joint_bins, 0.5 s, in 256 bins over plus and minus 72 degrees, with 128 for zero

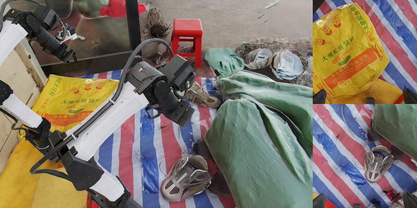R joints -14 78 99 -84 -6 -11, 279 -280 469, 49 0 -87, -2 -100 -1, 92. L joints 13 78 99 -85 6 10, 273 279 461, 45 1 -90, 3 -100 1, 92. Camera -107 -495 969, 55 41 -72, 60 -80 0

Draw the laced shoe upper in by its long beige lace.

139 134 110 153 130 132 231 128 128 128 128 128 128 255
